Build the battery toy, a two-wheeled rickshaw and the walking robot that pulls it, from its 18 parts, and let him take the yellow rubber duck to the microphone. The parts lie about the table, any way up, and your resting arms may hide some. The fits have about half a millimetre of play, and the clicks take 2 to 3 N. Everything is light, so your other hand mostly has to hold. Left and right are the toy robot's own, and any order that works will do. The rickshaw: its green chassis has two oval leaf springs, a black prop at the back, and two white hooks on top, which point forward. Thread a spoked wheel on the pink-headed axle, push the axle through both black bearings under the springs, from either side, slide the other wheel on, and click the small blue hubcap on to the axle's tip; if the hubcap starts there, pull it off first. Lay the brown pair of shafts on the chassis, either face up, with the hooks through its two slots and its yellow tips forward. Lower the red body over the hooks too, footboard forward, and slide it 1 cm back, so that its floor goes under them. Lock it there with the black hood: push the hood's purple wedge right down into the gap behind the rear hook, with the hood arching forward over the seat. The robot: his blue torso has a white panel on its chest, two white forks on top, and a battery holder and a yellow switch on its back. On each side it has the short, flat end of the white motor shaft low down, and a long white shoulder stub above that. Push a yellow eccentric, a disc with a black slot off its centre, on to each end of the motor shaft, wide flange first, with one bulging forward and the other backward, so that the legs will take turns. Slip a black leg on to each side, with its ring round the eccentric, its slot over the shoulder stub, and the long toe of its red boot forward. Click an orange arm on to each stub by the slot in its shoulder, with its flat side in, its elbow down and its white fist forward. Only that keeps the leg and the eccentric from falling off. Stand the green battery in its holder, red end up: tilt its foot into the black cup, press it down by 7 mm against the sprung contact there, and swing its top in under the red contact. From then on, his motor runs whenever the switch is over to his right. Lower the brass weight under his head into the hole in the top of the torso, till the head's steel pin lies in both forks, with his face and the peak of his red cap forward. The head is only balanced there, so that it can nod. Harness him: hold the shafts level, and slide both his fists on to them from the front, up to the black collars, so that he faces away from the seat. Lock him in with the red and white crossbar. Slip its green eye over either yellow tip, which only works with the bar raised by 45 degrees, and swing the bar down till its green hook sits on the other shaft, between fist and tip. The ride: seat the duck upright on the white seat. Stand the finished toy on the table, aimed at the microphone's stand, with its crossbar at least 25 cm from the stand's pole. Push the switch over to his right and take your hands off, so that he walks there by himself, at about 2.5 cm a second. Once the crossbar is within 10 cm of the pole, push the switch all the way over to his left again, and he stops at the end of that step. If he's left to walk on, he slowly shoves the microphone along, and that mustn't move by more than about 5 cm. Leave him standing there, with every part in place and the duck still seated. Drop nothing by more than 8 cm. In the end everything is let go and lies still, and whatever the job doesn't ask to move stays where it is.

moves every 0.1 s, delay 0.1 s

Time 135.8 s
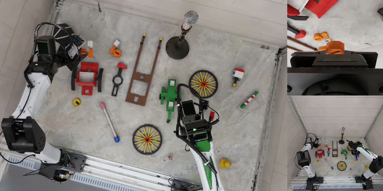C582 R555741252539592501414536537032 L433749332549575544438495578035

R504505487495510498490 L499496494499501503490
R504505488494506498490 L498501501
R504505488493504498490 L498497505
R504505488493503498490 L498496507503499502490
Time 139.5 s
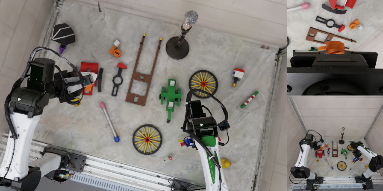C582 R558746243523595479475527593032 L443715290540587527483478596035

R459486493503537521490 L510497441512532525490
R451482504503534526490 L509498444514532524490
R444480512502531530490 L508500446515531523490
R438479521502527535490 L508500449516530522490
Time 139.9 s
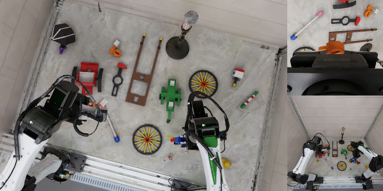C582 R549745241499597477504523597032 L452714270530592524526468591035

R433481526500524537490 L507500452518529521490
R429481532498517541490 L508499455520528519490
R425478539498512543490 L509499458521528517490
R425472541500506544490 L519500463523527515490
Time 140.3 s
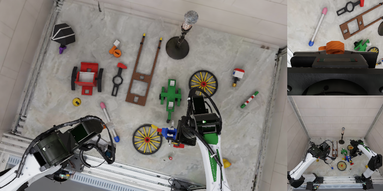C582 R534742248465592480518528594032 L459715251522593529565464567035

R425468539501502545490 L530501468524526514490
R431466532502499542490 L548505480522523512490
R438466528503497539490 L563508491521519511490
R450469522503497532490 L568505500518515506490
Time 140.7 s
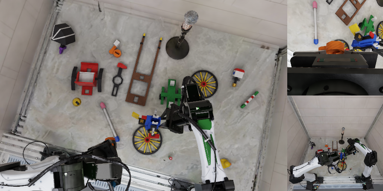C582 R517739258436574481511534593032 L472718236519591538589467533035

R459472517503497528490 L568500502517514502490
R471476511503498521490 L555496506514512499490
R479480507503498516490 L544495511511510499490
R484482505503498513490 L526496518508506498490
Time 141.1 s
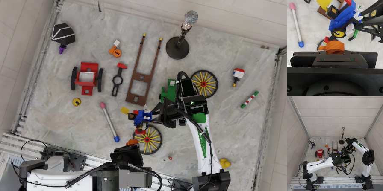C582 R509736263425562480504535594032 L491722235520587546595471514035

R486484505503498511490 L515496523506503498490
R486485504502498511490 L507495521505500497490
R487486504502499510490 L504495515504500498490
R487486503502498510490 L502496508503500498490
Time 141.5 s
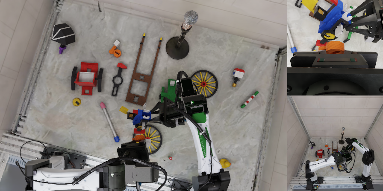C582 R508736263423561480504535594032 L496723239522585548595470509035

R488486503502498510490 L501497506503499499490
R488486503503498510490 L500497506503499499490
R488486503502498509490 L500497506503498499490
R488486502502498509490 L500497506503498499490
R488486502502498509490 L500497506503498499490
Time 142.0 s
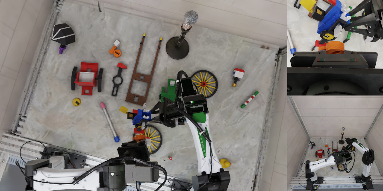C582 R508735263423561480503535594032 L496723239522585548595470508035

R488487502502498509490 L500497506503498499490
R488487502502498509490 L500497506502498499490
R488487502502498509490 L500497505
R488487502502498509490 L500497504
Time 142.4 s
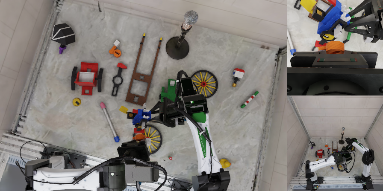C582 R508735263423561480503535594032 L496722239522584549595470508035

R488487502502498509490 L500497505
R489488501502499509490 L500497504
R492490501501499507490 L500497504
R495493501501500505490 L500497505
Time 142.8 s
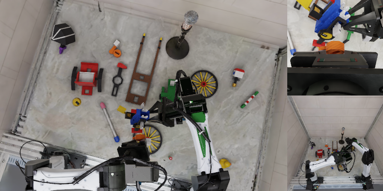C582 R506734264421558480501534594032 L496722239522584549595470508035

R497495501501500504490 L501497505
R497496501501500503490 L501497504
R497496501501500503490 L500497505
R498497501 L501497504
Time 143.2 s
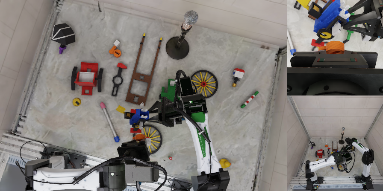C582 R506733264420557480500534594032 L496722239522584549595470508035

R498497501 L501497504
R498497501 L500497504
R497497501 L501497504
R498497501 L501497504
R498497501 L501497505
R498498500 L501497505
R498498500 L501497504
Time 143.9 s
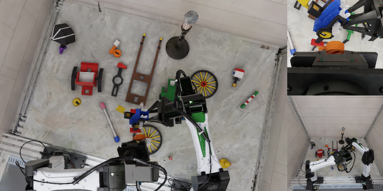C582 R505733264419556480500533594032 L496722240522584549595470508035

R499498500 L500497504
R500499500500500500490 L501499508502499498490
R500501499 L501500511502499497490
L501501513502499497490
L500499514502498496490
L501495511501499495490
L500494511501499495490
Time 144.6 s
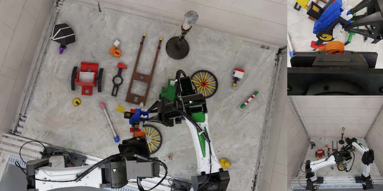C582 R505733264419556480500533594032 L496726242521584549595471508035

L500492511501499494490
L500492509501499494490
L500492506500500495490
L500491503500500496490
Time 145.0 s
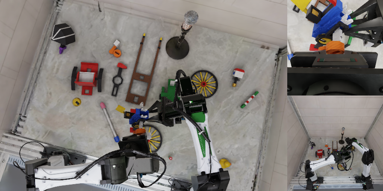C582 R505733264419556480500533594032 L497726245522584550595470509035

L500491502500500496490
L499491502500500496490
L499491502500499496490
L499492501500499496490
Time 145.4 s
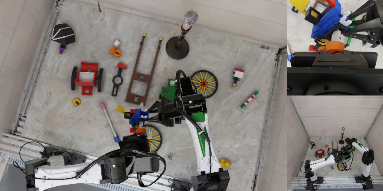C582 R505733264419556480500533594032 L497726245523583550595469508035

L498492501500499496490
L498491501500499496490
L498491501500499497490
L498491501500499496490
L498491501500500496490
L498491502500499496490
L498491501500499497490
L499491501500499497490
L499491501500499497490
L499491502500499496490
L499491502500499496490
L499491502500499496490
L499491501500500497490
L499491501500499497490
L499491501500499497490
L499492502500499497490
L499492501500500497490
L499492501500500497490
L499492501500499497490
L499492501500499497490
L499493502
L499493501
L499495499500500498490
L500497497500500499490
L500498496
L499496499
L499494503499499497490
L499494503499499497490
L499494501499500497490
L499494501500500497490
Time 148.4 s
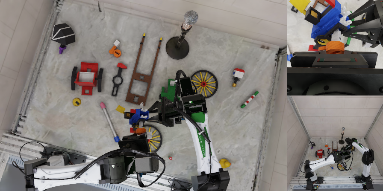C582 R505733264419556480500533594032 L497726245523583550595469508035

L499494501
L499495501
L499495501
L499495501
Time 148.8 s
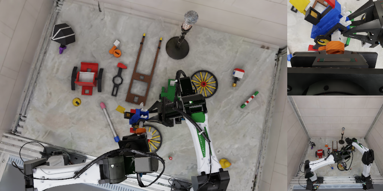C582 R505733264419556480500533594032 L497726245524583550594468508035

L499495501
L499495501
L499495501
L500497500
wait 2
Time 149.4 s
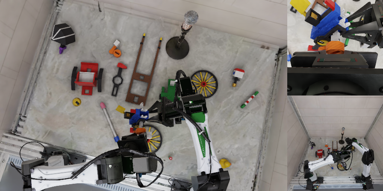C582 R505733264419556480500533594032 L497725245525583550594466508035

hold
L500501501
L500501502
L500501503
L500501504
R500500499 L500502507
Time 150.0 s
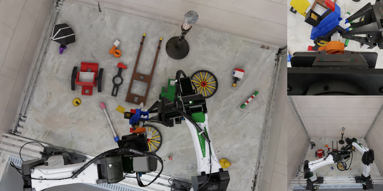C582 R505733264419556480500533594032 L497725246525582551594466509035

R499499499499499499490 L500503511500500500490
R499499498 L500504513501499500490
R499498497 L499504515
R499498497 L499504516
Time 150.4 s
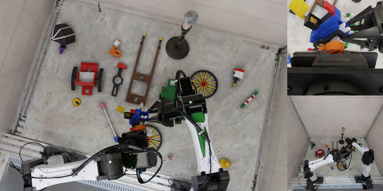C582 R505733264419556480500533594032 L497726249525583550594466509035

R499497496498499500490 L499503517
R500497497 L500502512
R500497496 L500501509502499501490
R499496495 L500501511503498501490
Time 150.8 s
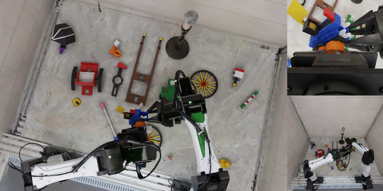C582 R505733264420556480499533594032 L496727251525583550594466509035

R499496494 L499501512503498501490
R499496493497499500490 L499501513504497501490
R499496493497499500490 L499501513504497501490
R499496492496499500490 L499501512504497501490
R499496492496499500490 L499501512504497501490
R499496492496499500490 L499501512504497501490
R499496494497499500490 L500501510503497501490
R500497495 L500501508503498501490
R500498497498500500490 L501500506
R501498498 L501500504502499500490
R501499499499500499490 L502500503
R502499501 L502500501501500500490
R502499501 L502500501
L502500501
hold
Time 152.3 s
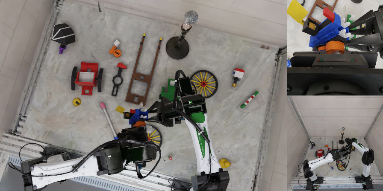C582 R505733264420556480499532595032 L496727252526583549594466509035

hold
hold
hold
hold
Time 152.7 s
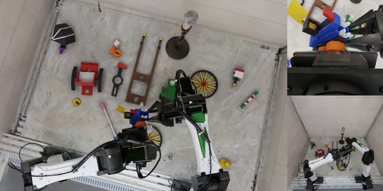C582 R506733264421558481500531595032 L497726252526583550593465508035

hold
hold
hold
hold
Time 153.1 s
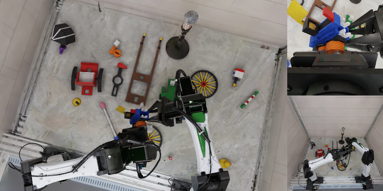C582 R506733264421557480500532595032 L497726252526583550593465508035

hold
hold
hold
hold
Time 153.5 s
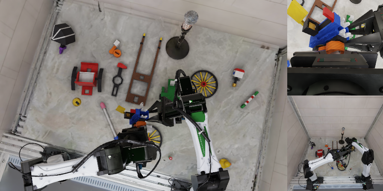C582 R506733264420557480500533594032 L497726252526583550593466508035

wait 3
L500500499500500499514
L500499499500500499506
L500499496499501499518
R501503502 L501499492498501499511
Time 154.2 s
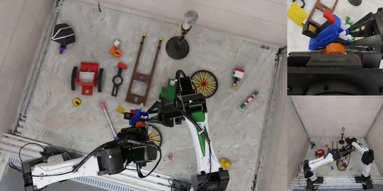C582 R505732263419555479499535594032 L497726253525582552594466508046

R501504503503500498490 L501497482497502499509
R501504503503500498490 L501494473497501499500
R501504503503500498490 L487484470495498499500
R501504503503500498490 L471476472494493500500
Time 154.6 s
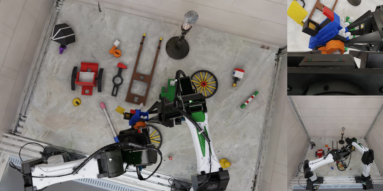C582 R505732263419555479499535594032 L497725249525581552594466507056

R501504503503500498490 L444472488491486502500
R501503503 L423469500489480504500
R501502502 L414490514486475505500
R502502501 L414514521483472505500
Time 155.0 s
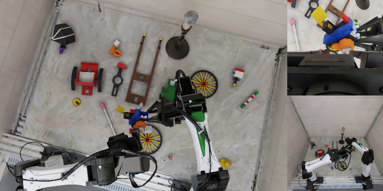C582 R505733264419555479499534594032 L488719247518584552594469516056

R502502500 L422541521480471506500
R502502500 L432555519479473505500
R502502500 L442556519479474500500
R502501500 L449553520480474494500
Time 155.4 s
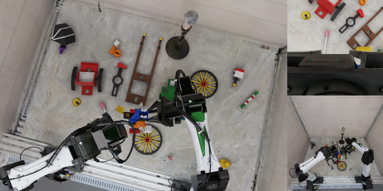C582 R505733264419555479499534594032 L457729260490591541583485554056

R502501500 L454550522482474490500
R502501500 L458550523484476488500
R503500498509495497490 L461550524485477486500
R505500496517489495490 L464551526486478485500
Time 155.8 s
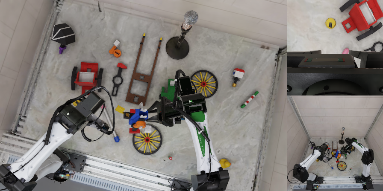C582 R505733264419555480499533594032 L436745271479596520558496581056

R506498494525484494490 L470549525487480484500
R507495492530480494490 L475546524489482483500
R509492491533477493490 L486540518493487484500
R509492490534476493490 L494536513496491485500
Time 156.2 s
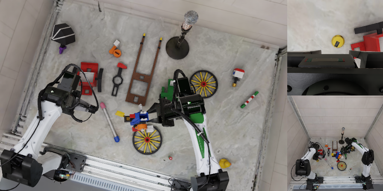C582 R505733263424562480486515598032 L419761280483598502532503595056

R510493491534474492490 L505531505498497488500
R510494491534474492490 L511527501499500489500
R511495491533473492490 L513517498499501491500
R511495492533473491490 L513509497499501491500
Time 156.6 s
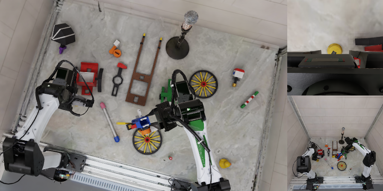C582 R506731261432571483463487592032 L416770284487599500527504596056

R511495493532473491490 L512504496499500492500
R511496494531473491490 L511503494498500492500
R511497495528475491490 L511503492498500492500
R510497497525478492490 L511503491497500492500
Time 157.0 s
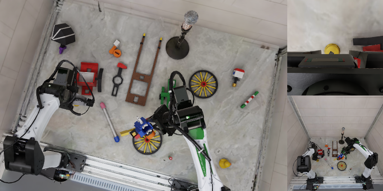C582 R507729258440579487440467573032 L416771285488599501527502596056

R509497499521482493490 L511503491497500493500
R508497501518485494490 L510502491497500493500
R507497502514490495490 L510502491497500493500
R506497502510494496490 L510502491497500493500
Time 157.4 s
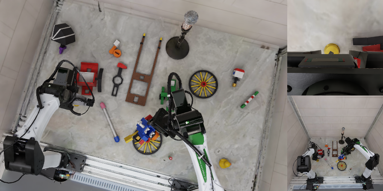C582 R508729256446584490427460556032 L416771285488599501527502596056

R505496502507497497490 L510502491497500493500
R504496503506498498490 L510502491497500493500
R503496503506499498490 L509502492497500494500
R503496503506499498490 L507501494498500495500
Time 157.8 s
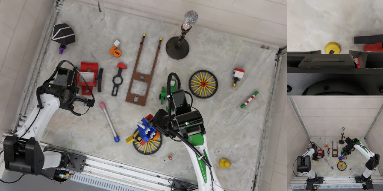C582 R508729256447585491425459552032 L418772284491600500527502596056

R503496503505499498490 L505499496499500497500
R503495503506499498490 L503499496
R503495503506499498490 L502499497
R503495503506499498490 L502499497
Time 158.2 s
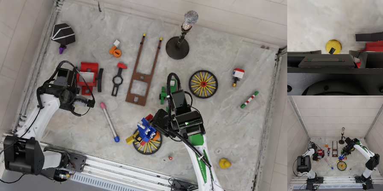C582 R508729256448585490425459552032 L418772283493600499527503596056

R503495504506499499490 L502498498
R504495504505500499490 L502498498
R503495504505500499490 L502498498
R503496503504500499490 L502499498
R503496504504500499490 L502498498
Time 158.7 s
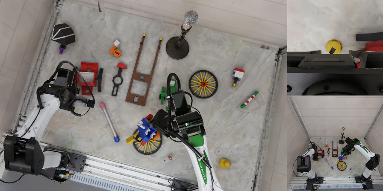C582 R509729256448585491424459551032 L418772283493600499527503596056

R503496504504500499490 L502498498
R503496504504500499490 L502498498
R503496503504500499490 L501499498
R503496503504500499490 L501498498
R502496503504500499490 L501498498
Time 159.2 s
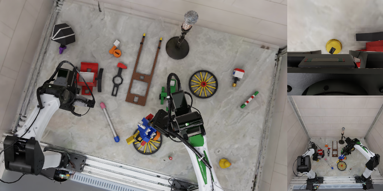C582 R509729256449585492424459551032 L419772283493600499527503596056

R502497503503500500490 L501498498
R501497503 L501499498
R501497503 L501499498
R501497503 L501499498
R501498504 L501498498
R501498504 L501505498
R501498503 L501511499
R501498503 L501515500
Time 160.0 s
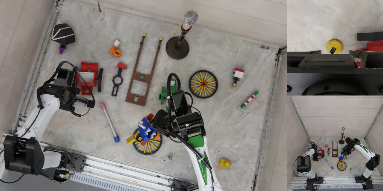C582 R509728256449585492424459550032 L419773282494600498527504596056

R501498503 L502512503
R501498503 L502512504
R501498503 L502512504
R501498503 L502513503
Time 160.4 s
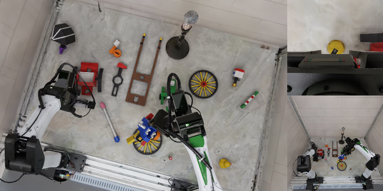C582 R509728256449585492424459550032 L419776282494600499527503596056

R501498502 L501513503
R501498502 L501513503
R501498501 L501512503
L501510503
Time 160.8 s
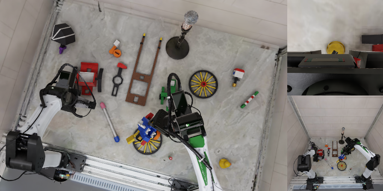C582 R509728256448585493424458550032 L419778282494600499527503596056

L501507503
L501505503
L501504502
L501504501
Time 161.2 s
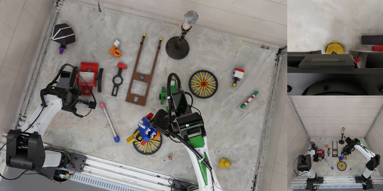C582 R509728256449585493424458549032 L419780282494600499527502596056

L501504501
L501504501
L501504501
L501504501
L501504501
L501502501
hold
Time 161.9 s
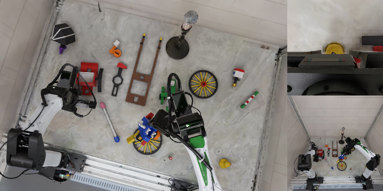C582 R509728256449586494424458549032 L419781283494600499527503596056

hold
hold
L501500500500500499467
L501500500500500499467
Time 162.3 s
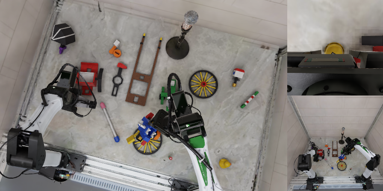C582 R509728256449586494424458549032 L419781283494600499527503596048

L500500500500500500482
L500500500500500500489
L500500500500500500489
L500500500500500500489
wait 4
L500491500
L500482500
L507467498499496497490
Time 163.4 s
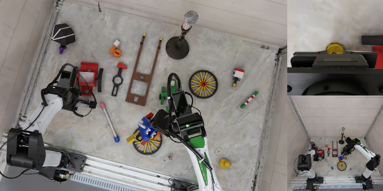C582 R509728256449586494424458549032 L419781282494600498527503596035

L513452498499492494490
L528449493496482488490
L539453485492473483490
L548461477485468480490
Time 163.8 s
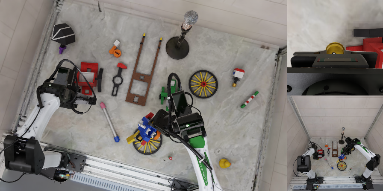C582 R509728256449586494424458549032 L422771284499600499521501598035

L551464474481465479490
L553462476478463479490
L554461478476463480490
L554460478473464481490
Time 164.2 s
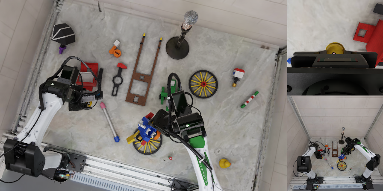C582 R509728256449586494424458549032 L438761279523596487490516598035

L553461479470464483490
L552463479467466485490
L552464479464467487490
L552464480462470488490
